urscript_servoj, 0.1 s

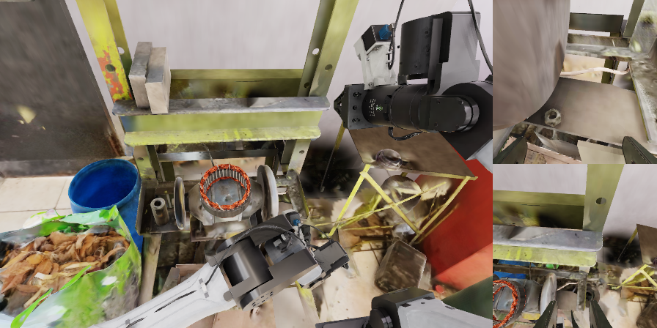R joints 7 61 64 -37 2 1, 332 -218 1087, 82 7 -57, 8 -100 0, 29. L joints -70 170 107 -4 -69 -66, 319 -162 652, 92 19 -33, 20 -98 0, 83. Camera -45 36 1374, 65 -14 -75, -13 -99 7
servoj([0.1181, 1.0672, 1.1117, -0.6521, 0.0318, 0.0184]) # right
rq_move(174) # right
servoj([-1.2147, 2.9749, 1.8701, -0.0645, -1.1990, -1.1440]) # left
rq_move(25) # left

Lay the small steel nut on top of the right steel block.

rq_move(171) # right
servoj([-1.1992, 2.9569, 1.8481, -0.0111, -1.1788, -1.0633]) # left
rq_move(22) # left
